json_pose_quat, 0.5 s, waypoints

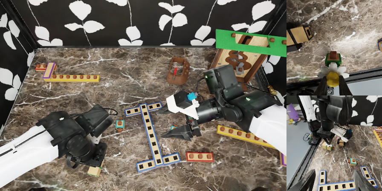R 206 -45 238, -14 92 -36, 99 13 -4, 65. L 145 167 102, 0 -3 -100, -22 -97 2, 20. Camera 1 5 712, 53 1 -85, 0 -100 -1
{"right": {"position": [0.206, -0.045, 0.238], "rotation": [0.437, -0.550, -0.613, -0.362], "gripper": 0.065}, "left": {"position": [0.145, 0.167, 0.102], "rotation": [0.013, 0.993, -0.113, 0.003], "gripper": 0.020}}

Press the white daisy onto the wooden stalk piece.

{"right": {"position": [0.209, -0.047, 0.234], "rotation": [0.427, -0.557, -0.614, -0.362]}, "left": {"position": [0.143, 0.169, 0.090], "rotation": [0.007, 0.995, -0.095, -0.003], "gripper": 0.000}}
